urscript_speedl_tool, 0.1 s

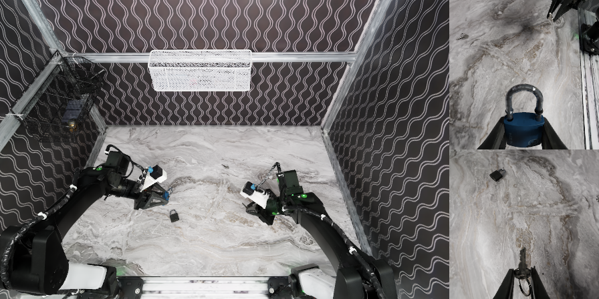R 87 769 355, -67 71 24, 39 5 92, 18. L -210 727 377, 79 61 7, 23 -20 -95, 37. Camera 892, 0 78 63, 100 0 0

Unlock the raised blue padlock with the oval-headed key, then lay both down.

speedl(in_tool([-0.178, 0.111, -0.018, -0.13, -1.00, -0.02]), a=5) # right
rq_move(255) # right
speedl(in_tool([-0.108, -0.132, 0.027, 0.43, -0.86, -0.45]), a=5) # left
rq_move(255) # left
